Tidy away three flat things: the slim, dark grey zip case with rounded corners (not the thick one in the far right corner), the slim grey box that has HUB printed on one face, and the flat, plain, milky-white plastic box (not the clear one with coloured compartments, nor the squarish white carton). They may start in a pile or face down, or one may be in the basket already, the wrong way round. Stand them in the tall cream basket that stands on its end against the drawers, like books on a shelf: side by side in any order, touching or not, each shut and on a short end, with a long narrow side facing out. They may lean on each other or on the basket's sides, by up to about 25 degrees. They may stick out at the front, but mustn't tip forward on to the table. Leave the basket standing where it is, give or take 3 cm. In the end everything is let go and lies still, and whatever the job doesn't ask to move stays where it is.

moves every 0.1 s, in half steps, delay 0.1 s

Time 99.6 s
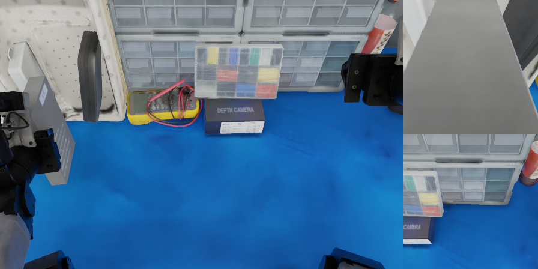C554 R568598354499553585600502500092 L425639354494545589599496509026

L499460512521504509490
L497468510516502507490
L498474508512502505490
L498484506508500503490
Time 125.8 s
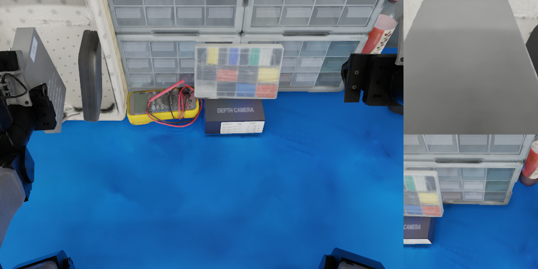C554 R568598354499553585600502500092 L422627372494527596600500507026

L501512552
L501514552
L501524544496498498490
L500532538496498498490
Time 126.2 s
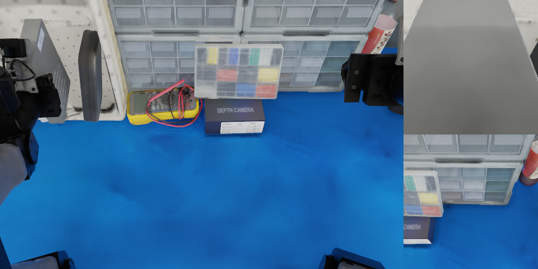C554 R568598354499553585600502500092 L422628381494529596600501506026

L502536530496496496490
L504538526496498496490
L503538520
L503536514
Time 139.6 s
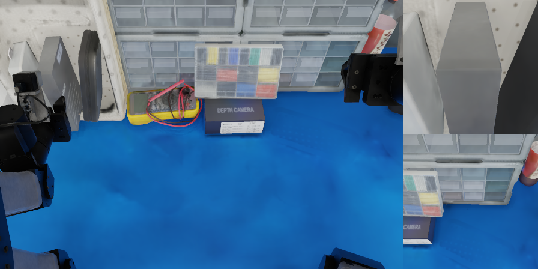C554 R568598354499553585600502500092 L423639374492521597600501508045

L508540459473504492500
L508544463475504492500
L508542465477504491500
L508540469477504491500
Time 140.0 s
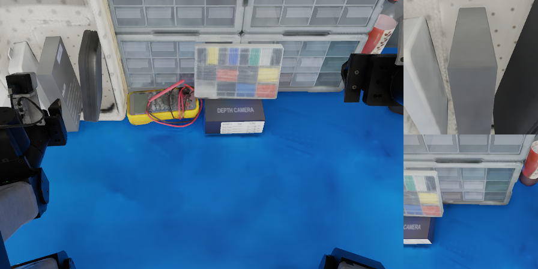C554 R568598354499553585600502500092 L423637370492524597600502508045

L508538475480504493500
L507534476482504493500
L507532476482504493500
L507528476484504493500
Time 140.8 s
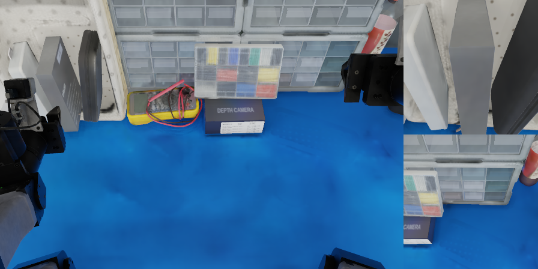C554 R568598354499553585600502500092 L424637366492528596600501508045

L505526492490504495500
L506520494492504495500
L506516496494504496500
L502510496
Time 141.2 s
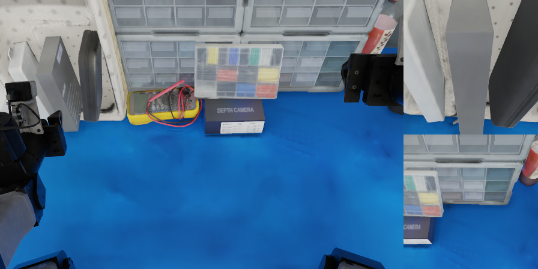C554 R568598354499553585600502500092 L424640365494532595600499506045

L502506498
hold
hold
hold
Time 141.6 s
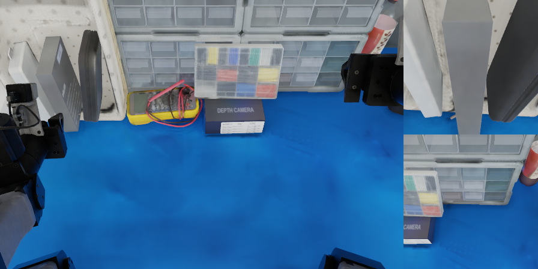C554 R568598354499553585600502500092 L425641365495534594600499505045

hold
hold
hold
hold
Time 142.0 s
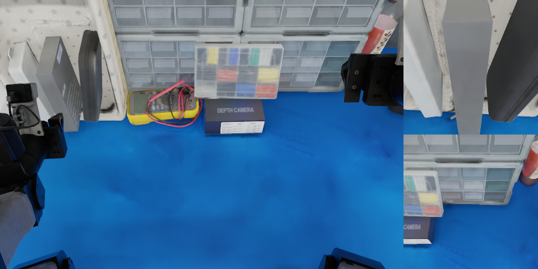C554 R568598354499553585600502500092 L425641365495534594600499505045

hold
hold
hold
hold
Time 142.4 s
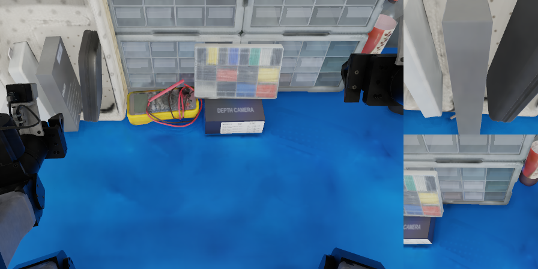C554 R568598354499553585600502500092 L425641365495534594600499505045

hold
hold
hold
hold
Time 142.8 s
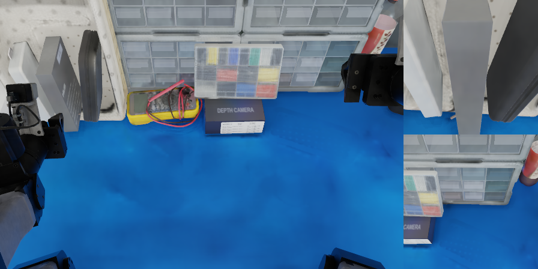C554 R568598354499553585600502500092 L425641365495534594600499505045

done
